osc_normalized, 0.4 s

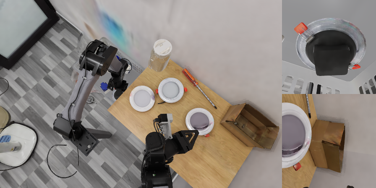R 304 -136 124, 89 -36 -28, 27 -10 96, 40. L 305 311 -288, -20 -10 -97, 46 -89 -1, 76. Camera 174 -1 715, 20 17 -96, 65 -76 0

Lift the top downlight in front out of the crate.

[0.000, 0.000, 0.000, -0.005, 0.002, 0.002, 0.13, -0.062, -0.040, -0.190, -0.002, 0.015, 0.000, -0.64]
